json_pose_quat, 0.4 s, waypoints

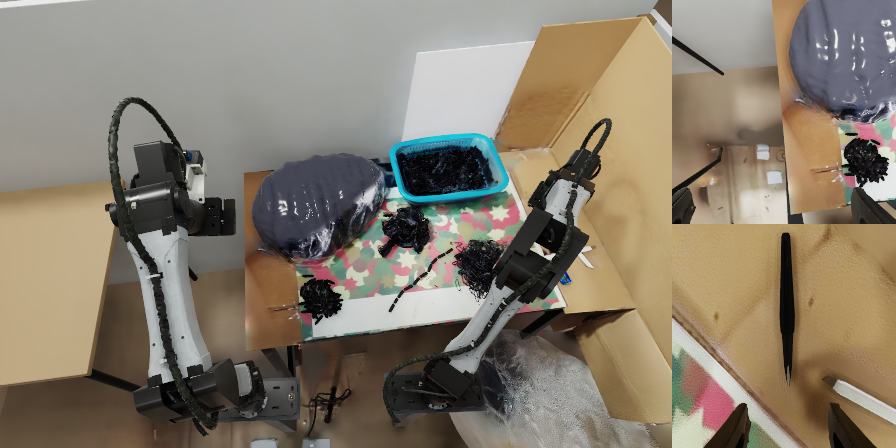R 421 -550 59, 37 -30 -88, -64 -77 0, 48. L 279 243 298, 47 0 -88, -1 -100 -1, 93. Camera -124 -1 941, 51 0 -86, -4 -100 -2
{"right": {"position": [0.421, -0.550, 0.059], "rotation": [0.082, 0.911, -0.331, 0.231], "gripper": 0.048}, "left": {"position": [0.279, 0.243, 0.298], "rotation": [0.003, -0.970, 0.004, -0.241], "gripper": 0.093}}

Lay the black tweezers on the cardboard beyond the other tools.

{"right": {"position": [0.385, -0.521, 0.113], "rotation": [0.097, 0.900, -0.330, 0.268], "gripper": 0.058}, "left": {"position": [0.279, 0.243, 0.299]}}
